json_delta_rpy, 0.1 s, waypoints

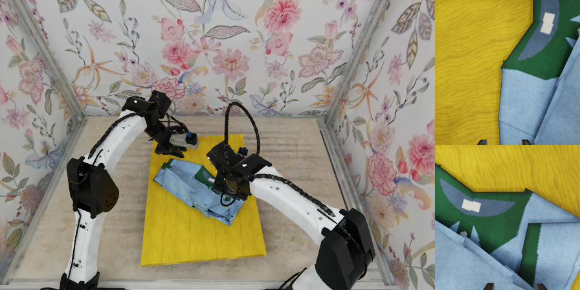R 288 -98 162, 40 11 -91, -25 -94 -22, 28. L 429 59 161, 2 -50 -87, -96 24 -16, 23. Camera -133 -64 877, 64 0 -77, 0 -100 0

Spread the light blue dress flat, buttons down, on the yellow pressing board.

{"right": {"position": {"x": 4.0, "y": -6.0, "z": -10.0}, "rotation": {"roll": -1.4, "pitch": -0.4, "yaw": -7.4}, "grip": 0.29}, "left": {"position": {"x": 6.0, "y": 0.0, "z": -16.0}, "rotation": {"roll": 2.3, "pitch": 0.9, "yaw": -0.9}}}
